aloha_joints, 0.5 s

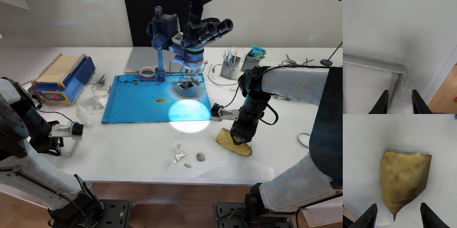R joints -1 88 56 -60 0 -63, 245 -234 59, -3 -1 -100, 88 -47 -2, 63. L joints 42 92 57 -58 0 118, 186 400 45, -4 -3 -100, -97 -24 5, 35. Camera -83 -6 549, 66 3 -75, 3 -100 -1
[0.736, 1.607, 1.000, -1.015, -0.001, 2.060, 0.37, -0.009, 1.536, 0.985, -1.048, 0.008, -1.098, 0.66]

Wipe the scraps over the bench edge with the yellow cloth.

[0.846, 1.665, 1.060, -0.966, 0.005, 2.076, 0.36, -0.013, 1.555, 0.944, -0.971, 0.008, -1.098, 0.66]
